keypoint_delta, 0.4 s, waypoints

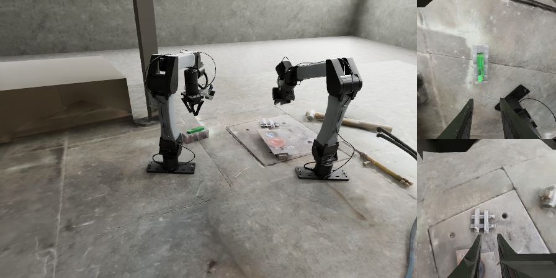R 355 531 1221, -3 80 59, 100 4 1, 29. L -70 522 1094, 3 100 -4, 54 -5 -84, 45. Camera 675, 0 52 85, 100 0 0

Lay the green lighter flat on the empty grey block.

done
